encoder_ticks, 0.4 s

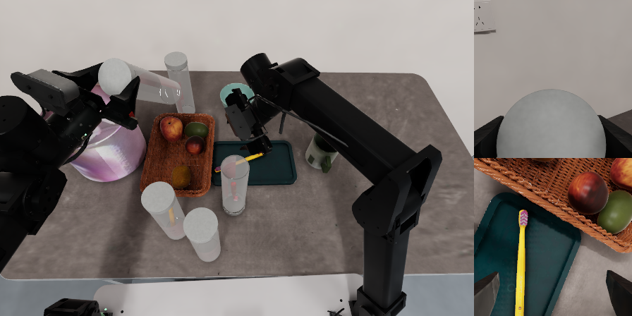R joints 31 120 117 -65 -15 -85, 410 -24 176, 17 41 -90, 86 38 34, 75. L joints -8 64 53 15 19 4, 383 196 388, 90 -44 5, -44 -89 -10, 65. Camera 12 8 700, 53 -4 -85, -5 -100 2
2395,3415,3384,1310,1877,1085,75,1961,2775,2656,2219,2267,2099,65

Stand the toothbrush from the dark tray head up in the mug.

2412,3591,3463,1262,2007,1124,34,2093,2872,2971,1828,2160,2060,25
